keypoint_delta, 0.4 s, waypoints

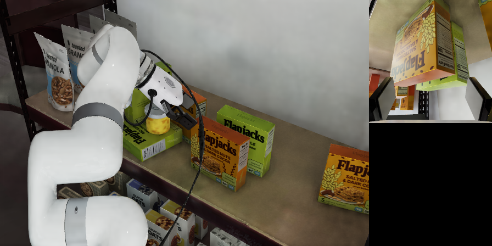R 20 568 873, 71 71 2, -3 0 100, 88. Camera 744, 0 56 83, 100 0 0

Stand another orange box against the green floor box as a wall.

R501589499500500496499501505
